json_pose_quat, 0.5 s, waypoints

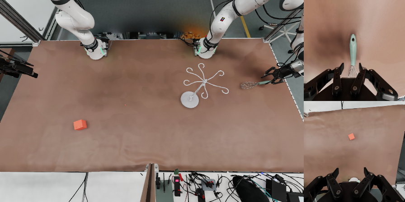R 531 -557 463, -10 3 -99, -4 -100 -3, 90. L 326 959 50, 8 -38 -92, 98 20 0, 58. Camera 823 30 933, -34 -2 -94, 0 100 -1
{"right": {"position": [0.531, -0.557, 0.463], "rotation": [0.016, -0.998, 0.020, 0.053], "gripper": 0.090}, "left": {"position": [0.326, 0.959, 0.050], "rotation": [0.154, 0.619, 0.760, -0.124], "gripper": 0.058}}

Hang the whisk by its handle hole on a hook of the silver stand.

{"left": {"position": [0.329, 0.965, 0.023], "rotation": [0.145, 0.623, 0.759, -0.121], "gripper": 0.048}}
